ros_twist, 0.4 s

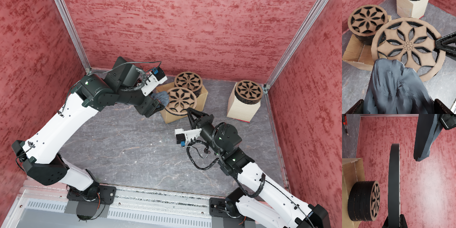R 267 -77 309, 76 64 1, -1 0 100, 9. L 263 51 361, 46 -55 -70, -76 -65 0, 74. Camera -159 -31 904, 56 3 -83, 10 -99 3

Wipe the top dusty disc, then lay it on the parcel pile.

right_twist: {linear: {x: 0.000, y: 0.000, z: 0.000}, angular: {x: 0.00, y: 0.00, z: 0.00}}
right_gripper: {position: 0.000}
left_twist: {linear: {x: 0.078, y: -0.090, z: -0.077}, angular: {x: 0.00, y: -0.01, z: 0.00}}
left_gripper: {position: 0.032}
